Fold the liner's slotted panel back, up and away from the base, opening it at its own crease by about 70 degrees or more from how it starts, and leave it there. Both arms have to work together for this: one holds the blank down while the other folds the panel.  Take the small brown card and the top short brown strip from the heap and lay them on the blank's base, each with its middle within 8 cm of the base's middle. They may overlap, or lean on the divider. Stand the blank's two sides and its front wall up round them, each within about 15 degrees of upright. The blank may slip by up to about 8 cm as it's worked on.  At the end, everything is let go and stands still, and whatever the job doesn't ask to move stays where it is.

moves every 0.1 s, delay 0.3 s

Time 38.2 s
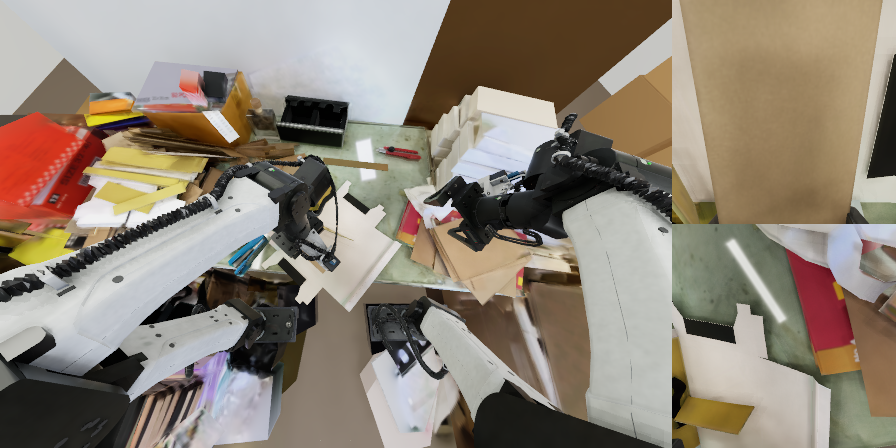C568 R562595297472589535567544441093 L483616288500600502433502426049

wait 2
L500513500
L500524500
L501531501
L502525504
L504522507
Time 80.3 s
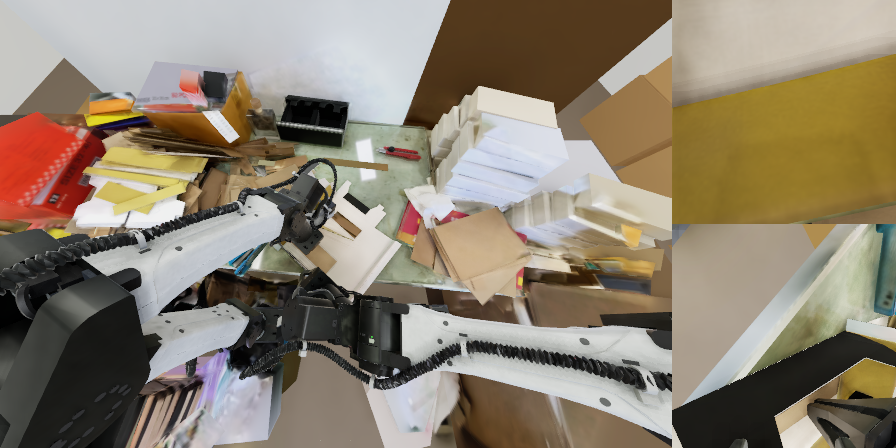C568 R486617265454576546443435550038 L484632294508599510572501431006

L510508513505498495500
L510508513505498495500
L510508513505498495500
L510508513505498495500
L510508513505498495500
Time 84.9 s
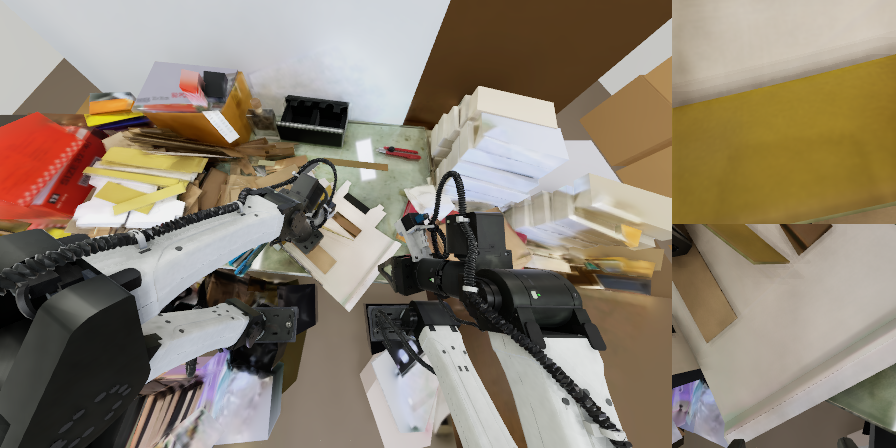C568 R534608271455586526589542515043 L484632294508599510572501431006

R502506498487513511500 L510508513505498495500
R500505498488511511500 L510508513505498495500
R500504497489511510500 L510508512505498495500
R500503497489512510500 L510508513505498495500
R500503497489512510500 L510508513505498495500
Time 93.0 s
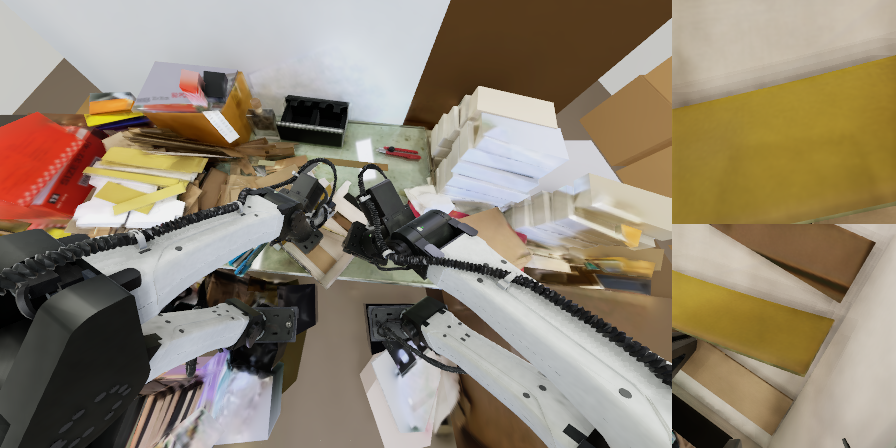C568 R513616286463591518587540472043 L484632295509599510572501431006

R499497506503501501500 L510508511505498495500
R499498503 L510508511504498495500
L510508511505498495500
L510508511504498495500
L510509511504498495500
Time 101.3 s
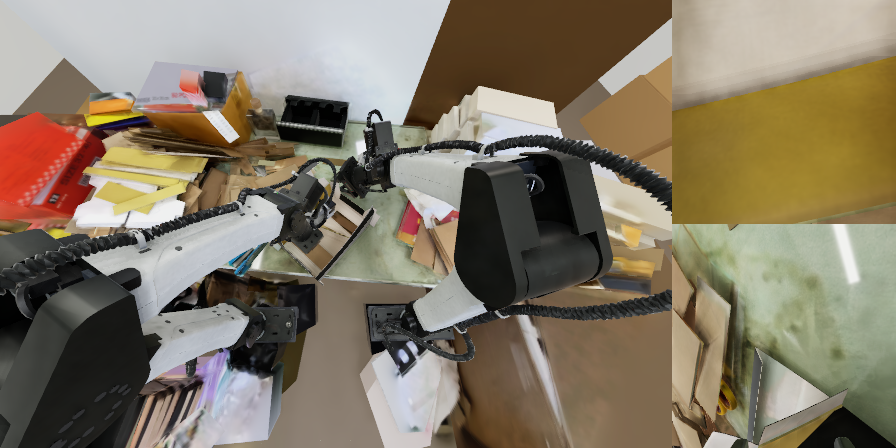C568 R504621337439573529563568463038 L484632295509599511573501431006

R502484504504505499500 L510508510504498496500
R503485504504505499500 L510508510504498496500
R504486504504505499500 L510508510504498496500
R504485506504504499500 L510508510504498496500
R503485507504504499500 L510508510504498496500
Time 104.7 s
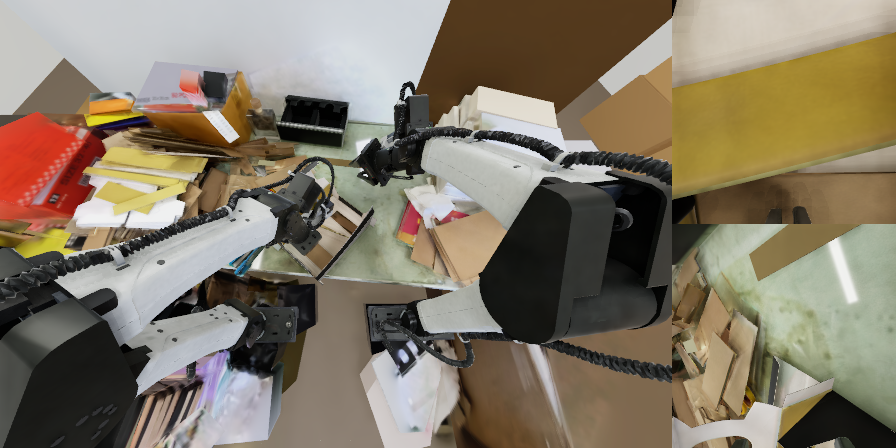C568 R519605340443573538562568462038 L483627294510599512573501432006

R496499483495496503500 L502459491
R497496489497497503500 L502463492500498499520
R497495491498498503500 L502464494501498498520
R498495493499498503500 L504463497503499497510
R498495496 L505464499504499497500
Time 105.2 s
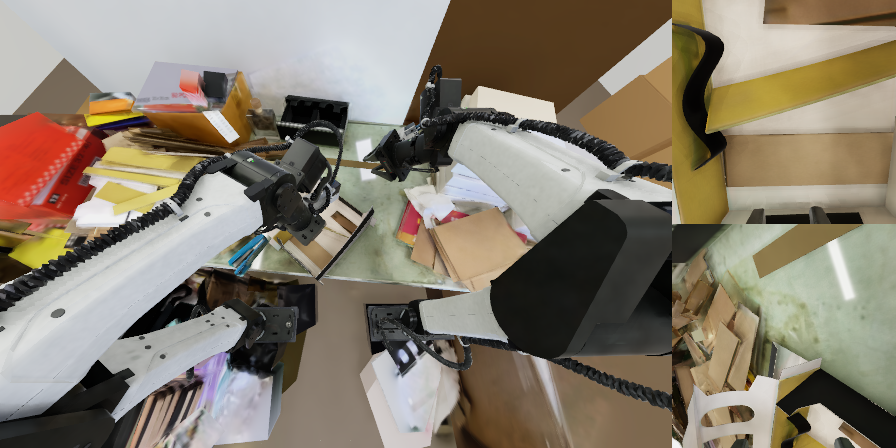C568 R525599337442574535563568462038 L487608294511599513573501432025

R499495498 L505468499504499497500
R499496499 L504471499503499497500
R500497500 L504473499504499497500
L505474500504499497500
L505476500504499497500
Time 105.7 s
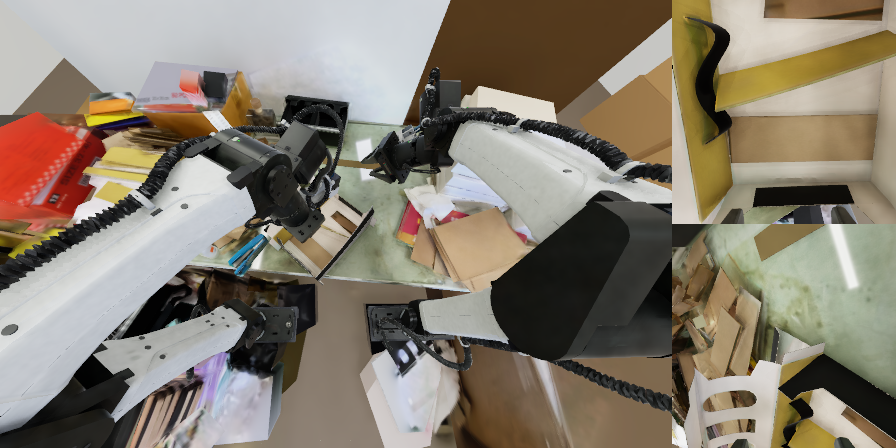C568 R524598335439573532562569462038 L486601293510599511573500432039

L505475501504499496500
L505478501504499497500
L505481501504499497500
L505484501504499497500
L505485501504499497500
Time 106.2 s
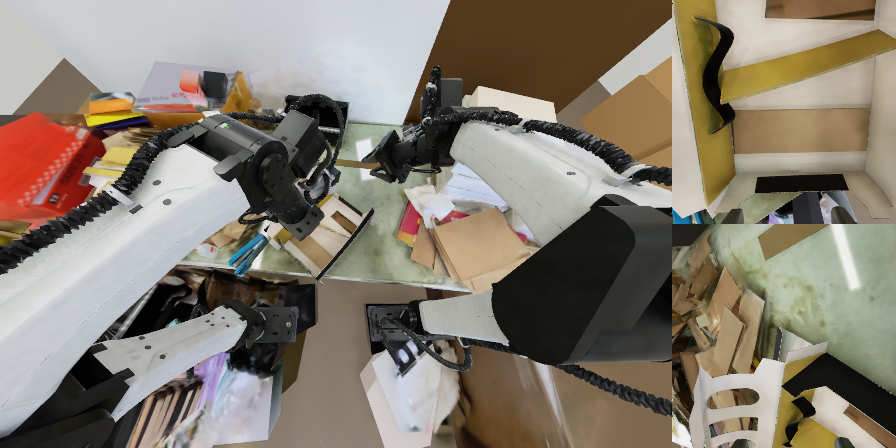C568 R524598334439572533562569463038 L486596293510599511573500432039

L506485502504499496500
L506485502504499496500
L506486502504499497500
L504490500503499497500
L502494499
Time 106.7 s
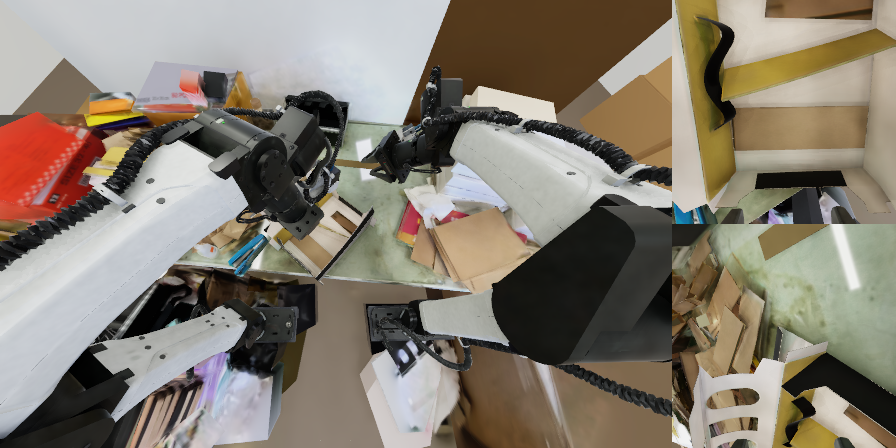C568 R524598334439572533562569463038 L487595293511599512573500432039

L500497499
hold
hold
hold
hold
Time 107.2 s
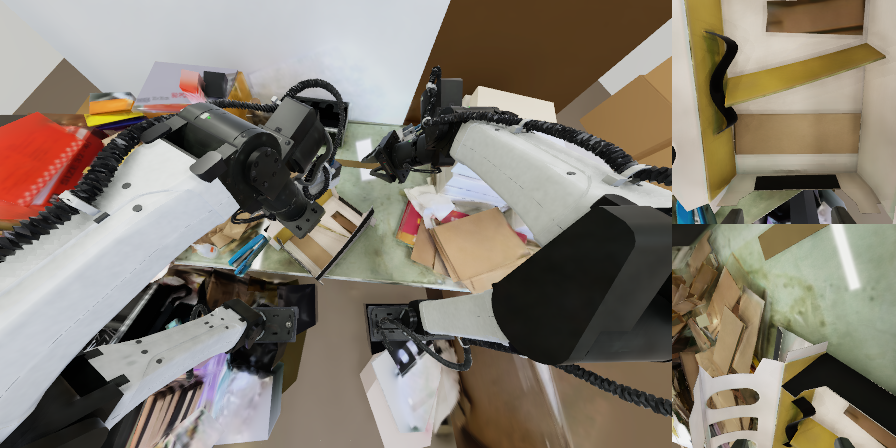C568 R524598334439572533562569463038 L487592293513598515574501433039

hold
hold
hold
hold
hold
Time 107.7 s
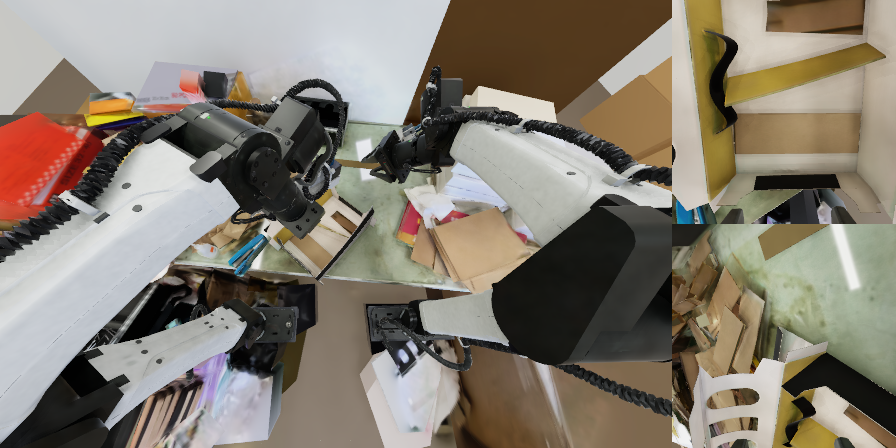C568 R524598334439572533562569463038 L487592293513598515574501433039

hold
hold
hold
hold
hold
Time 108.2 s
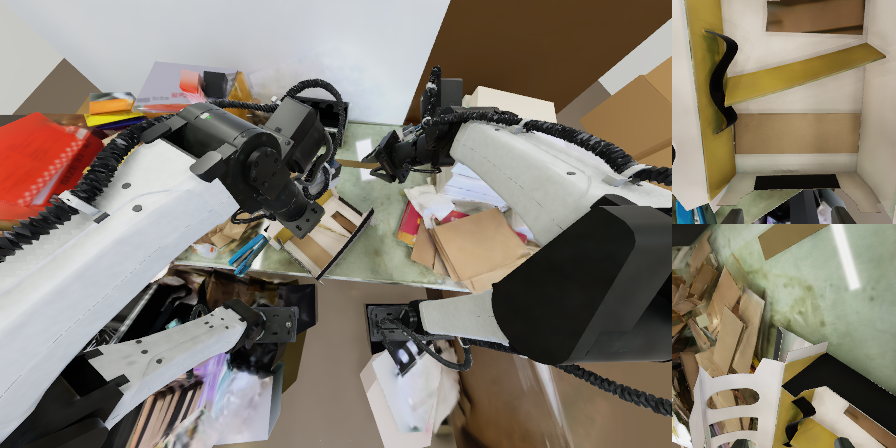C568 R524598334439572533562569463038 L487592293513598515574501433039

done
